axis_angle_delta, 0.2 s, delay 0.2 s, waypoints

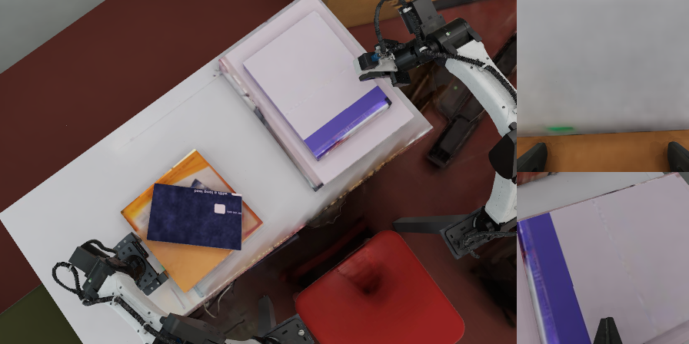R 451 -193 159, 16 68 -72, 97 -25 -1, 0. L 339 454 22, 5 -28 -96, 98 18 0, 94. Camera 275 182 1283, 9 -5 -99, -49 -87 0

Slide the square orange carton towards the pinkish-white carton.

right position: 0.0 0.0 0.0; rotation: -0.14 -0.48 -0.87 0.2
left position: 1.1 -6.2 0.0; rotation: -0.99 -0.08 0.12 3.2; gripper: 9.4
